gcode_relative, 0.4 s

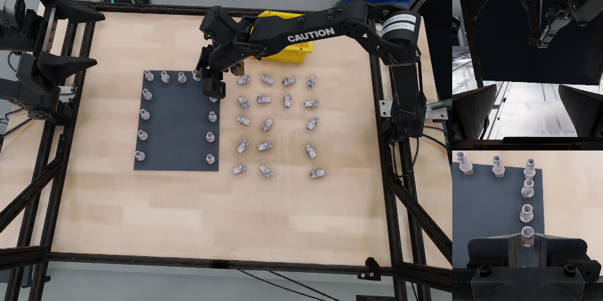R 131 85 54, 5 64 -77, 99 4 9, 15. L 0 223 362, 0 -100 -4, 100 0 1, 80. Camera -296 -3 768, 28 0 -96, 4 -100 1

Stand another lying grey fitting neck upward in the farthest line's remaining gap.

T1 G91 G1 X0.2 Y-0.7 Z-12.6 A2.4 B3.5 C-2.1 S35.5
